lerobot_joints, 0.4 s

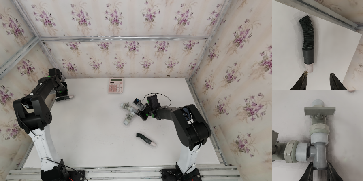R joints 20 109 54 3 -26 -28, 380 -88 26, 36 60 -71, 85 -53 -2, 25. L joints 14 131 112 -45 -7 -91, 526 458 81, 38 22 -90, 87 24 43, 41. Camera -57 -60 791, 64 -2 -77, -2 -100 1
{"right_j1.pos": 20.0, "right_j2.pos": 109.3, "right_j3.pos": 53.6, "right_j4.pos": 3.0, "right_j5.pos": -26.3, "right_j6.pos": -28.1, "right_grip.pos": 27, "left_j1.pos": 14.2, "left_j2.pos": 130.8, "left_j3.pos": 111.8, "left_j4.pos": -45.5, "left_j5.pos": -6.9, "left_j6.pos": -90.9, "left_grip.pos": 44}

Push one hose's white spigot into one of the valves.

{"right_j1.pos": 20.0, "right_j2.pos": 109.3, "right_j3.pos": 53.6, "right_j4.pos": 3.0, "right_j5.pos": -26.3, "right_j6.pos": -28.1, "right_grip.pos": 0, "left_j1.pos": 14.3, "left_j2.pos": 132.2, "left_j3.pos": 112.7, "left_j4.pos": -47.4, "left_j5.pos": -6.2, "left_j6.pos": -91.1, "left_grip.pos": 43}
